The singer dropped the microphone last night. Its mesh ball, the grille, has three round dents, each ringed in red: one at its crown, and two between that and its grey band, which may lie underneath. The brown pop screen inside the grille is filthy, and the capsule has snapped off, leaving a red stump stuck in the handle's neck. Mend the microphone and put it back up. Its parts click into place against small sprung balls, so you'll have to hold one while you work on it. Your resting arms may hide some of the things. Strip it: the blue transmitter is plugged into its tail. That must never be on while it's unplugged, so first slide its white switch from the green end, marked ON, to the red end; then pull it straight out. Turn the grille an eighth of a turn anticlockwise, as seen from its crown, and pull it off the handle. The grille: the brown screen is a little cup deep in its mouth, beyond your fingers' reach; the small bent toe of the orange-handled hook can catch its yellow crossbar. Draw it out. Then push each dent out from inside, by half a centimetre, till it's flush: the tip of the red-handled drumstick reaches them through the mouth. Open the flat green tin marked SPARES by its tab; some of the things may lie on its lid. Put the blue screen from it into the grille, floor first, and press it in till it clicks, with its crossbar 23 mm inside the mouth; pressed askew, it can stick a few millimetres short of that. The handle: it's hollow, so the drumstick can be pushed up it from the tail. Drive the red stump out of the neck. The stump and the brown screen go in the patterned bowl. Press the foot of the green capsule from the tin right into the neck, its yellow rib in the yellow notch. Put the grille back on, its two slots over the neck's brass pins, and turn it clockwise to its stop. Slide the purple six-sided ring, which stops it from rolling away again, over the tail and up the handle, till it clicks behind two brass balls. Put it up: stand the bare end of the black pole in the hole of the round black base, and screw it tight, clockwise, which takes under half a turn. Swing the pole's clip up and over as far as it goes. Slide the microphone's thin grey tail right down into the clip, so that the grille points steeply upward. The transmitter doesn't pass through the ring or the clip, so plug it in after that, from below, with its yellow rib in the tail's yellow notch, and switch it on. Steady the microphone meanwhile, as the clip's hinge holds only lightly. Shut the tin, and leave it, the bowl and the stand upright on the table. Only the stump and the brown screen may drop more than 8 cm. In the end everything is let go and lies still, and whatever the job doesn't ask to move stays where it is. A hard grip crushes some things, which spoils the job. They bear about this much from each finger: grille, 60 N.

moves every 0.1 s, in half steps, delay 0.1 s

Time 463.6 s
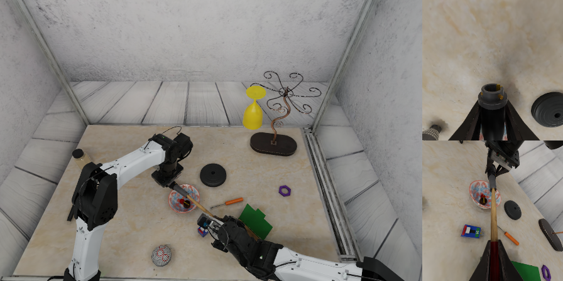C549 R503699334456551574556451567012 L456708377482598512563502578032

R505510497 L454474522503504505490
R505510497 L459476517
R504510499 L470476510
R502508499 L475476507
R502506499 L475476507
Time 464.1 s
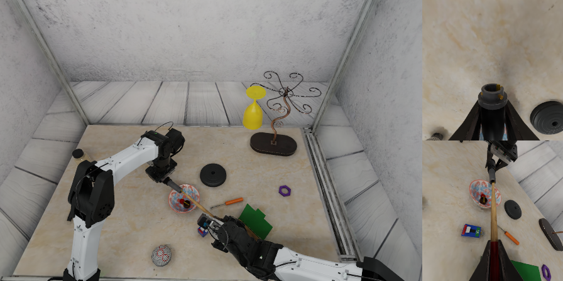C549 R503699334456552574556451567012 L450708381482598513564501577032

R502506499 L472476509
R502504501 L470476510
L469476512
L474476509
L481476507
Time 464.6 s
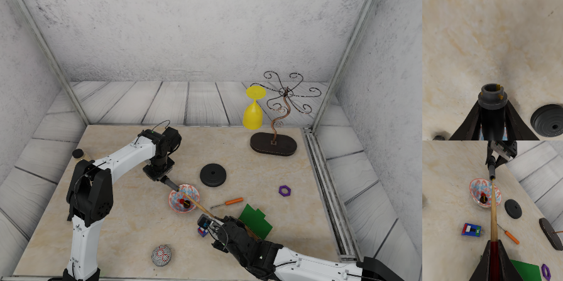C549 R503699334457552574556451567012 L447708383482598513564501577032

L486476504
L489476503
L487478502
L489476503
L487480500
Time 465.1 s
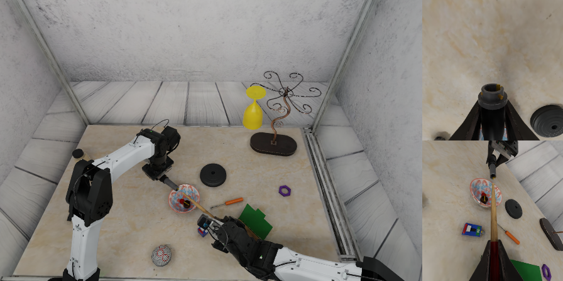C549 R503700334457553573555451568012 L447707384482597514565501576032

L488484497
L492490493
L495492494
L499492498
L500492500
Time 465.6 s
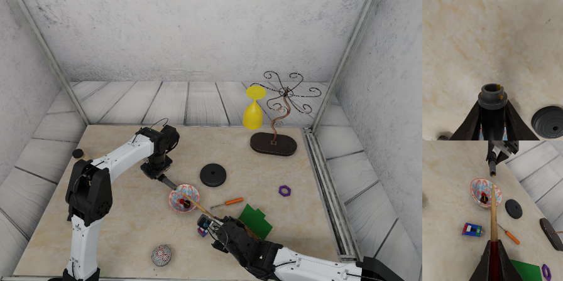C549 R503700334457553573555451568012 L445706383480597513564503576032

L501492502
L501492502
L501492502
L501494502
L501494502
L502496501
hold
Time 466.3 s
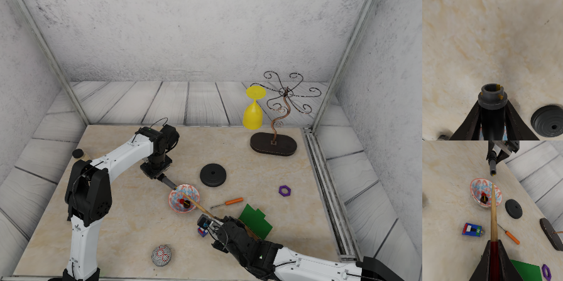C549 R503700334457553573555451568012 L445705383480597514564502576032

hold
hold
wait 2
R514488523498502501490
R528474546497506503490
R538462563496506505490
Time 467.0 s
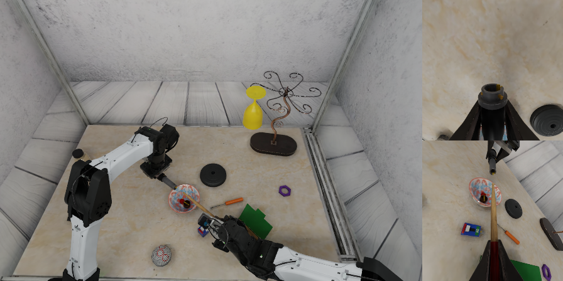C549 R505699336458553574557452567012 L445705383481597514564502576032

R522464544498500506490
R520468539496494507490
R521472542494494507490
R532466555491496508490
R518474539494494505490
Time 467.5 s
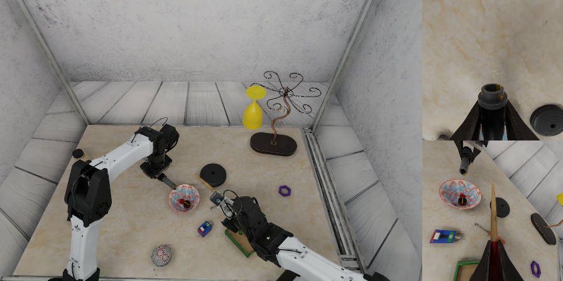C549 R514692349462553576564456563012 L445705383481597514564502576032

R513480535492492506490
R516486538490492505490
R532480555490498507490
R521480542493496508490
R518484539493494510490
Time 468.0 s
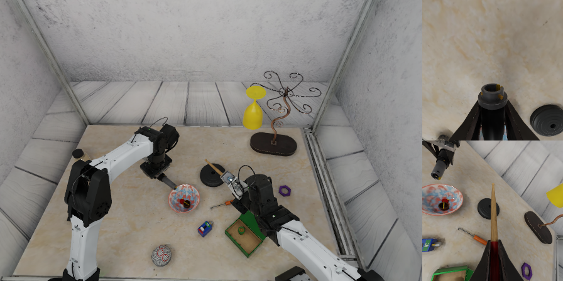C549 R521687362463554576569461561012 L445705383481597514564502576032

R521490544491496510490
R531488559490498512490
R522488544493498510490
R521496542492498512490
R526506545490500514490
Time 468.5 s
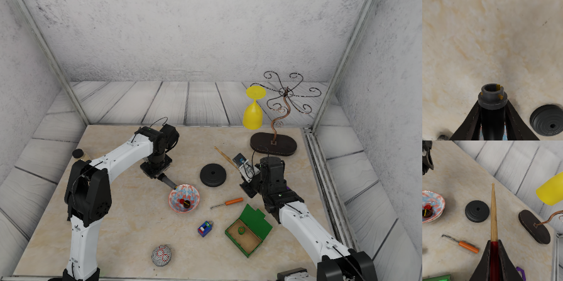C549 R529684373462555575573468560012 L445705384481597514564502576032

R535512558487502515490
R527508543490502514490
R521520533491502516490
R520536531491504518490
R528554539487508521490
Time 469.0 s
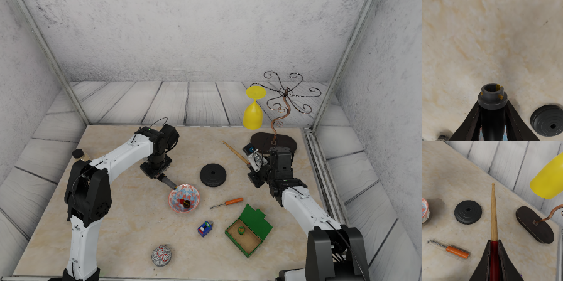C549 R536688382462558572577477559012 L445705383481597514564502576032

R522538531492508519490
R514538523497506518490
R506542514499506518490
R509568511494508519490
R507568498491506516490
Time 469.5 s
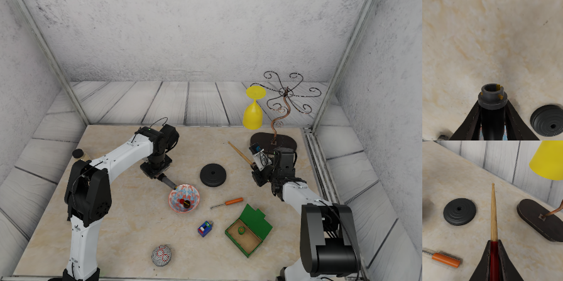C549 R541698388462558572582487555012 L445705383481597514564502576032

R505572491491506516490
R499566489495506515490
R500572487495506515490
R500562485495506515490
R498548491499504512490
